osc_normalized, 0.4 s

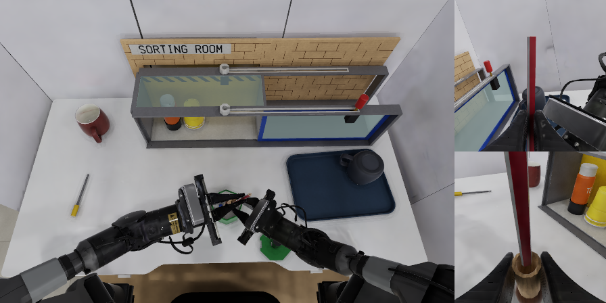R 214 -20 152, 55 79 -27, 83 -55 9, 20. L 185 -28 278, 31 -95 -6, -93 -29 -23, 6. Camera 2 2 868, 45 -1 -89, 0 -100 1

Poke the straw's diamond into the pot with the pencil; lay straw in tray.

[0.000, 0.000, 0.000, 0.000, 0.000, 0.000, 0.84, 0.012, 0.011, -0.062, 0.010, -0.017, 0.009, 1.00]
